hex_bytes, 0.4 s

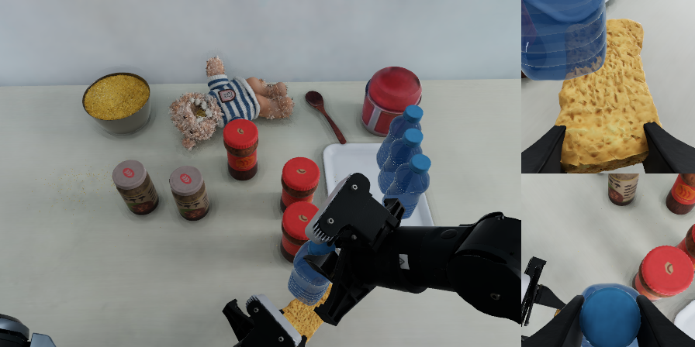R 77 458 183, -52 76 39, 60 0 80, 32. L 50 626 125, 61 58 54, 66 0 -75, 44. Camera 702, 0 84 55, 100 0 0

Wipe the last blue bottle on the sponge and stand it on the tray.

7E47F97FF800800800FFF8068078007FC805805FFF
